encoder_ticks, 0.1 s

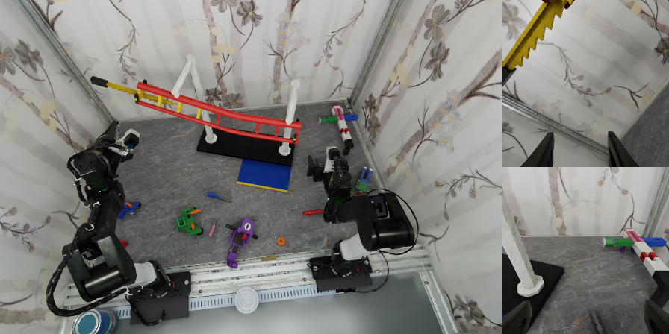R joints 0 86 13 64 1 0, 368 -310 128, 99 -2 -17, -2 -100 2, 97. L joints 19 81 47 37 29 54, 436 368 311, 98 -18 3, -7 -54 -84, 48. Camera -129 -4 961, 50 -3 -86, -10 -99 -2
2044,3022,2200,2777,2054,2049,97,2264,2970,2582,2470,2379,2662,48

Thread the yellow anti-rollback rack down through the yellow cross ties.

2044,3022,2200,2777,2054,2049,97,2301,3012,2703,2398,2486,2807,46
